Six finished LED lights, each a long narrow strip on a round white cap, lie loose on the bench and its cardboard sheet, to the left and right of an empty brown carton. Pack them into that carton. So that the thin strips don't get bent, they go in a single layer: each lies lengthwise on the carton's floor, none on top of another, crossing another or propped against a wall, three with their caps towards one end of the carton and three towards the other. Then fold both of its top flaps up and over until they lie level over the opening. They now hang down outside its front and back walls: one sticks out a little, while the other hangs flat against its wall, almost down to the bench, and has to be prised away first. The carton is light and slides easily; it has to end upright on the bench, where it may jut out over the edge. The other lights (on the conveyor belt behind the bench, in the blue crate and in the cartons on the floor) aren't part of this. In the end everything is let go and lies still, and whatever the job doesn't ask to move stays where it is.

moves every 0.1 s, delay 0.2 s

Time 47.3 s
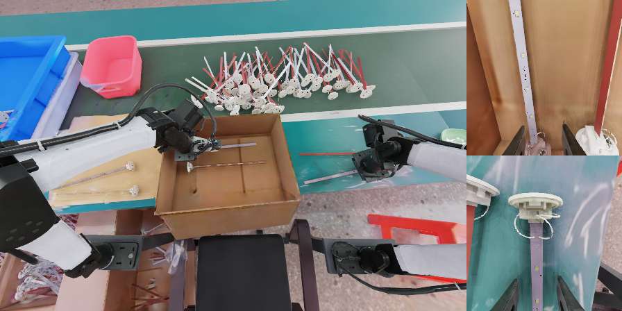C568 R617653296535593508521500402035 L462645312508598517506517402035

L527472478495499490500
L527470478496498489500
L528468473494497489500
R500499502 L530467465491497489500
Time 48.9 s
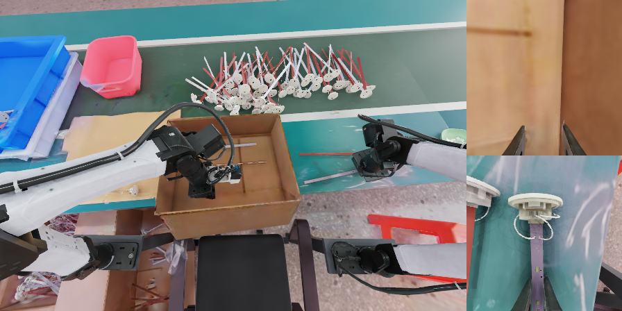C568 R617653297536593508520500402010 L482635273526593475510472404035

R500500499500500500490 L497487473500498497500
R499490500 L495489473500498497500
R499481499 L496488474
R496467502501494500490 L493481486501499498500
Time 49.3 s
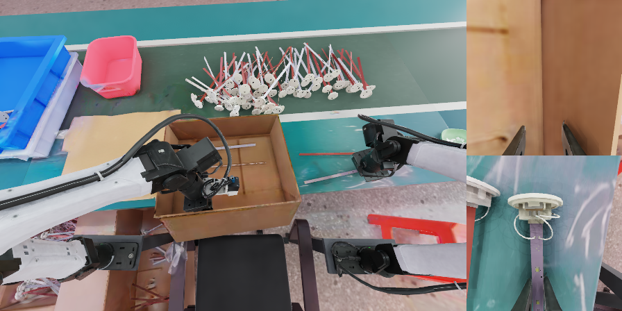C568 R617653297536593507520500402010 L481632263529592474510470405035

R493455505504488500490 L488475495502500499500
R492453507504484500490 L486471501503501498500
R493468506503487500490 L479470504505502498500
R493484504501490501490 L472469508507502497500
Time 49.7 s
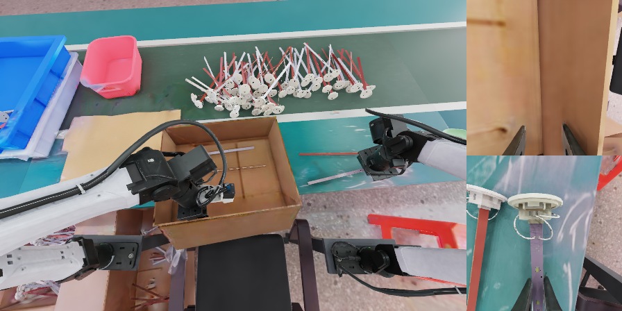C568 R617644296536593508523499403010 L478630259528592474512470405035

R494494501500494501490 L467469511509503497500
R494495501500495501490 L476478508508503498500
R494495501501496501490 L473483507508503499500
R494495501501496501490 L467485506508503501500
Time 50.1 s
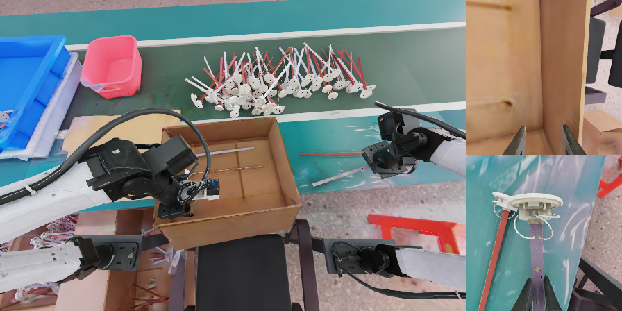C568 R616639297536593511530500405010 L468622260528593476512472405035

R495495501501497501490 L458480509509503502500
R496497500 L472483508509504500500
R498499500 L471486508509504500500
R498499501 L465488507508504501500
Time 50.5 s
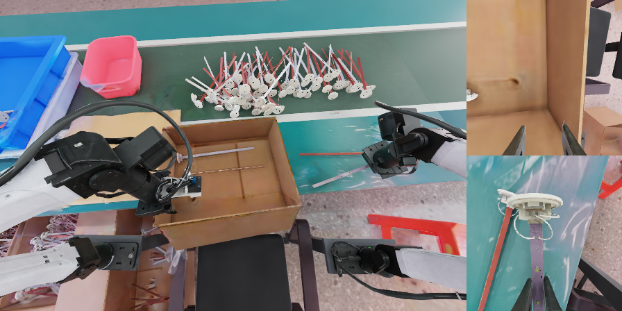C568 R615638297535593513532501405010 L458618262526594479512475404035

L457486508509504502500
L471488507508504501500
L470494507508505501500
L464500507507504503500
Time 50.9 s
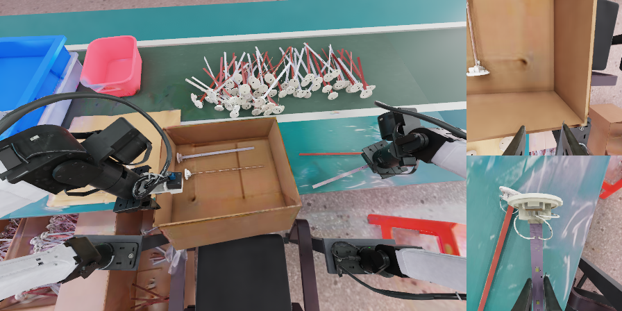C568 R615638297534593513533501406010 L448615265524596483511480403035

L455501507508504503500
L469498504508505502500
L469502504507506502500
L465506505507505503500
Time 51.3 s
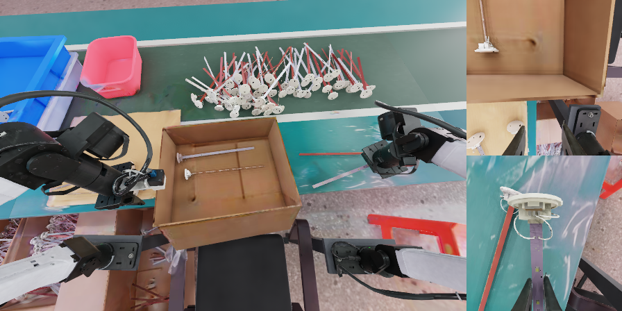C568 R615638297534593513533501406010 L437615268523597487512484402035

L457510506507505504500
L470505504506506503500
L470506504506507503500
L466508505506506503500
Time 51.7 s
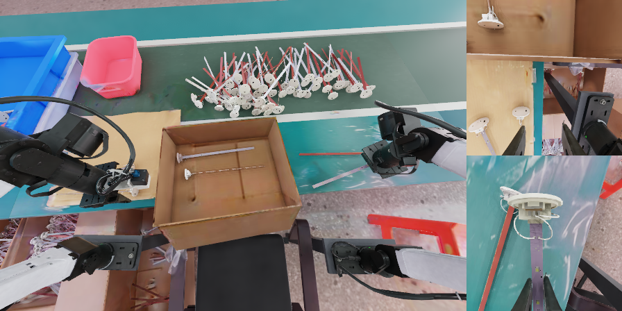C568 R615638297534593513533501406010 L426618269521597490511487401035

L459511506507505504500
L472506505507506503500
L471506504506507503500
L467508506506506503500
